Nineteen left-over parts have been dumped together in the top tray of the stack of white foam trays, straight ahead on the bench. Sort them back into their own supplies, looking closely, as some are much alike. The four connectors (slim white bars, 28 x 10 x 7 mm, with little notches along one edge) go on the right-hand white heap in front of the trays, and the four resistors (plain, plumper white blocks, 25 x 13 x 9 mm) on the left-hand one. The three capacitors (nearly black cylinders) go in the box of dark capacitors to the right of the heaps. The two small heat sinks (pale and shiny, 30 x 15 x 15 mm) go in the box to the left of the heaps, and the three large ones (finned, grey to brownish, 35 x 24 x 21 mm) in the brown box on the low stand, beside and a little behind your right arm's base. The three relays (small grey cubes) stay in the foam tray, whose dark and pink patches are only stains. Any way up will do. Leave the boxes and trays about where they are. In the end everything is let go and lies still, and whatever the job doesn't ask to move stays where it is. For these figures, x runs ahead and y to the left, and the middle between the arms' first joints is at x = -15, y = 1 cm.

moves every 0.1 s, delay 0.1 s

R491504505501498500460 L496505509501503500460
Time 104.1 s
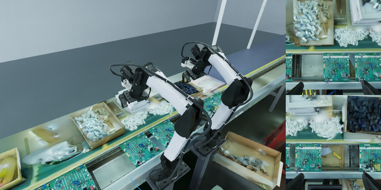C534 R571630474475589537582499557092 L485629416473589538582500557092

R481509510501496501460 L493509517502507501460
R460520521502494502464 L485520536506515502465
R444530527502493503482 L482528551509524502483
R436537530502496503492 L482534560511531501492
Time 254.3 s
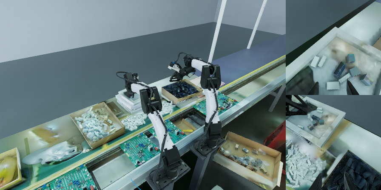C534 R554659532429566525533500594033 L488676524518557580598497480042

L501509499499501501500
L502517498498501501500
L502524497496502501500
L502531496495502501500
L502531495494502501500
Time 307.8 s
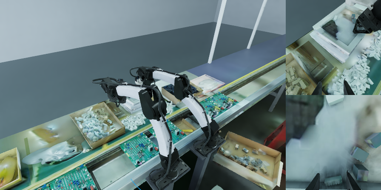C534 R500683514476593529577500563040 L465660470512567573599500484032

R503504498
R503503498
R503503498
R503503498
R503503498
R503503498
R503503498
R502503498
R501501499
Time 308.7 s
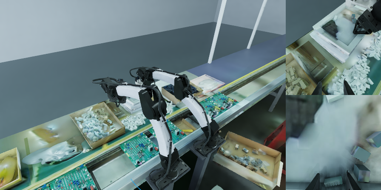C534 R500684514477593528577500563040 L465660470512567573599500484032

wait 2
R501501499500499499495
R502501498500499499495
R502501498500500499490
R501500499500500500490
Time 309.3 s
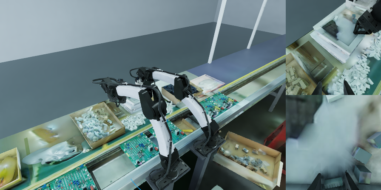C534 R500685513477593527577501563032 L465660470512567573599500484032

R501499499501500500490
R502499500501500500493
R502498500501500499495
R501497500500500499495
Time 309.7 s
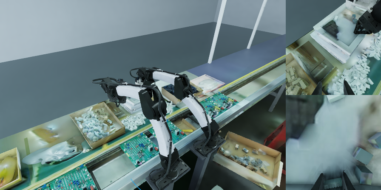C534 R500685513476593528577501564028 L465660470512567573599500484032

R501480501503500502505
R499463504506500505500
R499448503508500507500
R498433503511500510500
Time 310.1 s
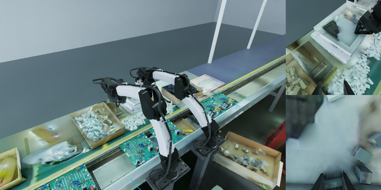C534 R501684512477594527577501564028 L465660470512567573599500484032

R497432504512500511500
R497440504511500510500
R499457503508500507500
R502471502505500504500
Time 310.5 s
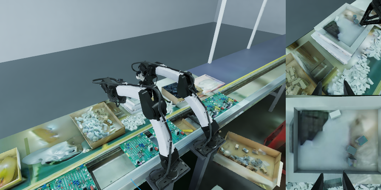C534 R501670512471590533577502564028 L465660470512567573599500484032

R505478500505500503500
R507478499505500503500
R505478500506500504500
R502476503507499505500
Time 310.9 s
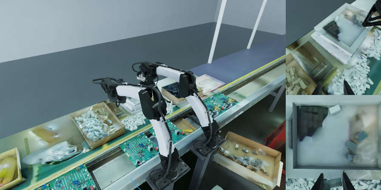C534 R503672510472591532577501564028 L465660470512567573599500484032

R501475504507500504500
R500475505506500504500
R499475506506500504500
R499475505506500504500
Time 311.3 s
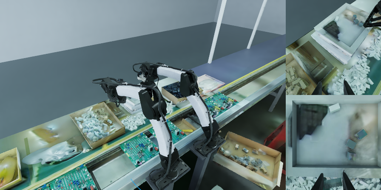C534 R503672510472591532577501564028 L465660470512567573599500484032

R499475506506500504500
R498475506506500504500
R498477505505500504500
R498482505504499504500
R498487504503500503500
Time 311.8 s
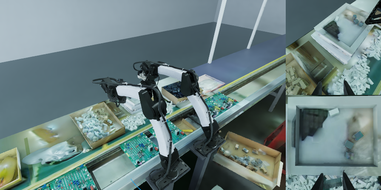C534 R503667510470589535577501564028 L465660470512567573599500484032

R499493503
R499496502
R499498501
R499498501
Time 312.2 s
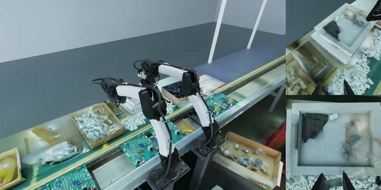C534 R503666511469588536577501564028 L465660470512567573599500484032

hold
hold
hold
hold
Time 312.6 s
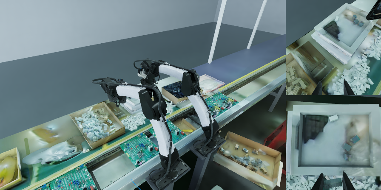C534 R503665511469588537577501564028 L465660470512567573599500484032

hold
R503497498
R507492495
R516491489
R525492483500501500500
R531500478499502500500
R534508476498502499500
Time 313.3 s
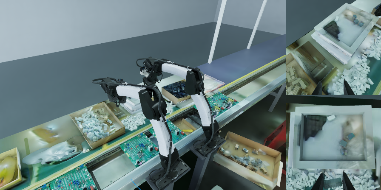C534 R509659508467585540578501563028 L465660470512567573599500484032

R536517474498503498500
R537520473497503499500
R539531472498504499500
R541540472498505500500
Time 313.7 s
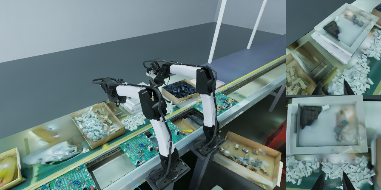C534 R520661501466583543580501561028 L465660470512567573599500484032

R536565474497505500500
R531586477496506500500
R521589481494504497500
R516583483492503495500
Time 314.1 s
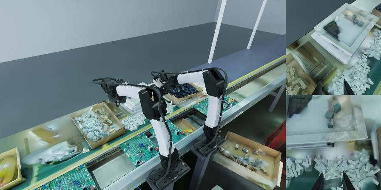C534 R529679496464580548582503557028 L465660470512567573599500484032

R509563490494502496500
R510558489492502495500
R511549487492502495500
R510539489493502495500
